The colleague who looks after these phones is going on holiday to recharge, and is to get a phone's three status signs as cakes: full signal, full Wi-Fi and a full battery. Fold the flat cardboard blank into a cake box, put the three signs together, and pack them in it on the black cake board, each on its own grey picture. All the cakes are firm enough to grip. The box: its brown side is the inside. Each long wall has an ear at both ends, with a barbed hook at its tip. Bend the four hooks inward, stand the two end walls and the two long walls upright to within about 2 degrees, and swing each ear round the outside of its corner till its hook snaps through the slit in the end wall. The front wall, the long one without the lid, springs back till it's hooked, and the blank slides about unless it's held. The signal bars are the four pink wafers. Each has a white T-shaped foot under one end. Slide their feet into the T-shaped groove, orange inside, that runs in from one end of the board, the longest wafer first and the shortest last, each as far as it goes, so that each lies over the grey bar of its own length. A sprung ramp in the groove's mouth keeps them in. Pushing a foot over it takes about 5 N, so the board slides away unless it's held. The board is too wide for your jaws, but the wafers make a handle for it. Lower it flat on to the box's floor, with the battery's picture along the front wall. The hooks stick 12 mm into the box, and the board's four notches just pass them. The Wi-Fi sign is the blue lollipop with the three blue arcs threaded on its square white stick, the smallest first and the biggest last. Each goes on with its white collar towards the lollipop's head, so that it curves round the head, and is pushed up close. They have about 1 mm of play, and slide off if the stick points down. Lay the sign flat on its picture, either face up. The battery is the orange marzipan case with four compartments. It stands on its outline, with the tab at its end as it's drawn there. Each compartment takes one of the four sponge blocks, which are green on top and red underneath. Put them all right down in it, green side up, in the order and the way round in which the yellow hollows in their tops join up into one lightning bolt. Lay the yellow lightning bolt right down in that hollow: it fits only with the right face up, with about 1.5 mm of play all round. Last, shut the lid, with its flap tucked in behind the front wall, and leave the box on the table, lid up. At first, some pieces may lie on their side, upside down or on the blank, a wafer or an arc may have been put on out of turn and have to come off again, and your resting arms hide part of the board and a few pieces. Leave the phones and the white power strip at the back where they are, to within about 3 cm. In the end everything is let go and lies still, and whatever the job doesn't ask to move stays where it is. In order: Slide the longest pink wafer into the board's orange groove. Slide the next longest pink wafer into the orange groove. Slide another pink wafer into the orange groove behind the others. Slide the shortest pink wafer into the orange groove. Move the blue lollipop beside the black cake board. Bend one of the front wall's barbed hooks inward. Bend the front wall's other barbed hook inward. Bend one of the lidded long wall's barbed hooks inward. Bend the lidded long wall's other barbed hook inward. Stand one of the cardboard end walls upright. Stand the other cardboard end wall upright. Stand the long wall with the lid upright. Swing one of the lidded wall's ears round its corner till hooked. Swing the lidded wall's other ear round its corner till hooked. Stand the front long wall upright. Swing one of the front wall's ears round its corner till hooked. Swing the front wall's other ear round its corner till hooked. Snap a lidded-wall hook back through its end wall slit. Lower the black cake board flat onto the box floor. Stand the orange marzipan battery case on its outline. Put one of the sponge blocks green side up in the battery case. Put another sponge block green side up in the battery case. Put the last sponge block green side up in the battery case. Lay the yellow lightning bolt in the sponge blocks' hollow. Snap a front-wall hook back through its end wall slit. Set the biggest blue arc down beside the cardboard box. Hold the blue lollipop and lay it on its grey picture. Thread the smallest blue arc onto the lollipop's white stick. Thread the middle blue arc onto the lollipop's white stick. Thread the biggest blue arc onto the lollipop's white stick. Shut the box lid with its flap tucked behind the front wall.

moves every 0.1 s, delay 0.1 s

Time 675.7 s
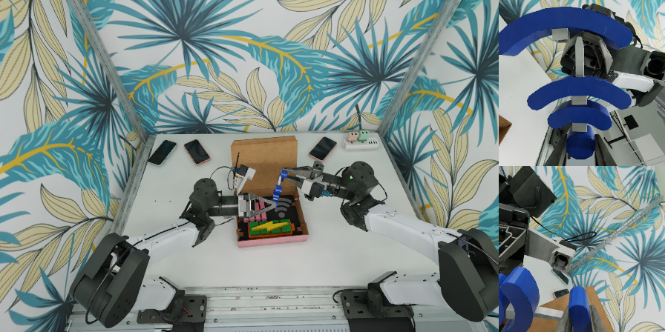C551 R520635353403489523523424560013 L515650337600498502499414449023

R500497498 L501505500497500501504
R500496499 L500505500497500501500
R500497500501500501490 L500505500497500501500
R500497500 L500505500498500501490
R500498500500500501504 L500504500
